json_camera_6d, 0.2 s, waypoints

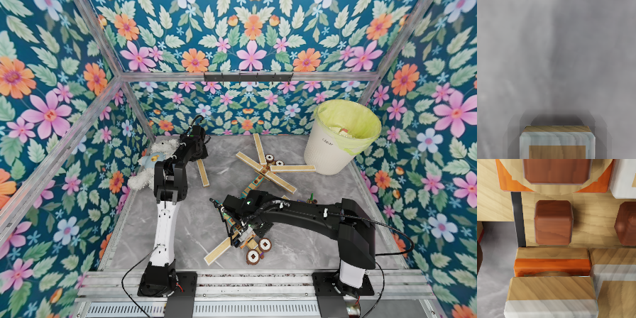R 80 257 703, 19 46 87, -67 -58 46, 31. L -227 -11 1008, -14 26 96, 94 -27 21, 31. Camera 799, 0 -62 -78
{"right": {"position": [0.080, 0.257, 0.703], "rotation": [-0.712, 0.673, -0.199, -0.675, -0.579, 0.457], "gripper": 0.031}, "left": {"position": [-0.227, -0.011, 1.008], "rotation": [-0.309, -0.929, 0.205, 0.940, -0.266, 0.213], "gripper": 0.031}}

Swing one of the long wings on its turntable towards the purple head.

{"right": {"position": [0.086, 0.265, 0.698], "rotation": [-0.940, 0.333, 0.076, -0.226, -0.773, 0.592], "gripper": 0.000}, "left": {"position": [-0.226, -0.011, 1.008], "rotation": [-0.312, -0.928, 0.203, 0.941, -0.272, 0.202], "gripper": 0.000}}
